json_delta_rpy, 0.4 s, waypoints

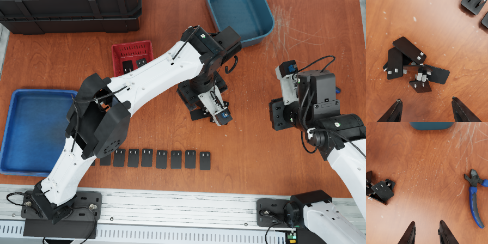R 262 -235 122, 49 16 -86, 27 -96 -2, 31. L 285 -50 63, -12 -12 -99, -55 84 -3, 61. Camera 8 4 855, 26 -1 -96, 4 -100 2

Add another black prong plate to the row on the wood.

{"right": {"position": {"x": 10.8, "y": -7.8, "z": 9.8}, "rotation": {"roll": 0.2, "pitch": -3.9, "yaw": -3.8}, "grip": 0.32}, "left": {"position": {"x": 10.3, "y": 1.7, "z": 3.9}, "rotation": {"roll": 0.3, "pitch": 6.1, "yaw": 6.2}, "grip": 0.66}}
